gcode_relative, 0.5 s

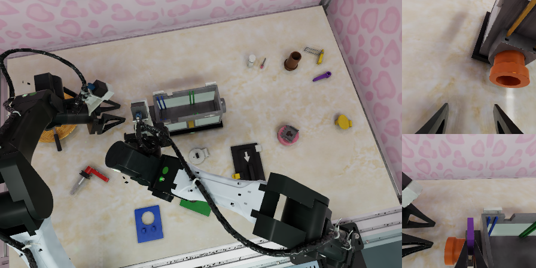R 414 91 131, 93 -3 -37, -3 -100 -1, 6. L 472 184 45, 6 -82 -56, -95 -23 23, 52. Camera 156 3 767, 27 -6 -96, -21 -98 0

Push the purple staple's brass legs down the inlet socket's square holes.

T1 G91 G1 X0.4 Y-0.3 Z-7.3 A-0.7 B0.5 C-0.1 S0.0
T2 G91 G1 X0.0 Y0.0 Z0.0 A0.0 B0.0 C0.0 S50.9
